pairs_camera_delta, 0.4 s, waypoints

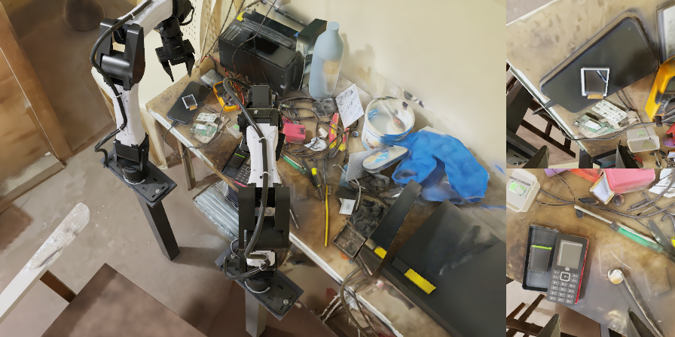R 29 -47 1254, 9 20 98, 96 24 -13, 47. L -213 -273 1406, 9 67 74, 92 -33 19, 46. Camera 1211, 1 -50 -87

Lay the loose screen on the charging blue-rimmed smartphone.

R: position x=+0 y=+0 z=+0 rotation rx=+0.0 ry=+0.0 rz=+0.1 grip=+1 | L: position x=+1 y=-1 z=-6 rotation rx=+0.8 ry=-0.1 rz=-0.5 grip=-1
